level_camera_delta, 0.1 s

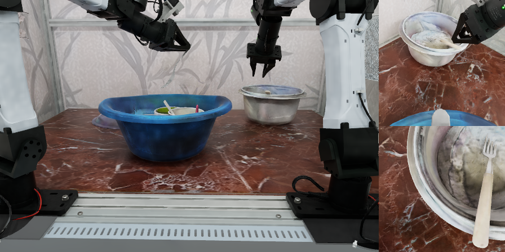R 228 107 901, 0 85 53, 99 8 -13, 29. L -12 20 813, 81 38 45, 54 -19 -82, 14. Camera 303, 0 31 95, 100 0 0

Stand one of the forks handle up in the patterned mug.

R515502504498510496501 L531490476509513491486
